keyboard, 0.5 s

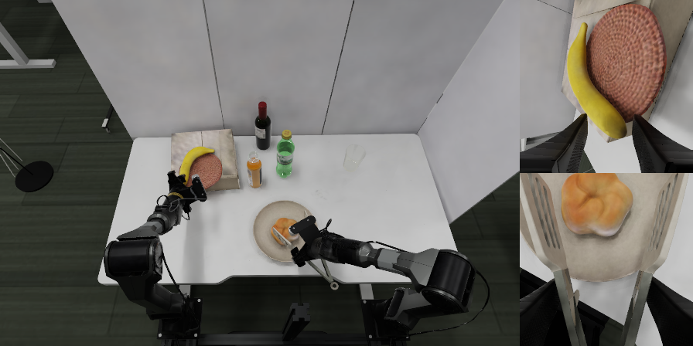R 126 959 316, -16 94 31, 87 -1 50, 81. L -274 922 530, -3 59 80, 28 78 -56, 43. Camera 1054, -2 85 52, 100 2 0

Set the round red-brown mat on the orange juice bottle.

R> d1 w1 x3 L> d16 f14 s17 i9 e8 j8 x1
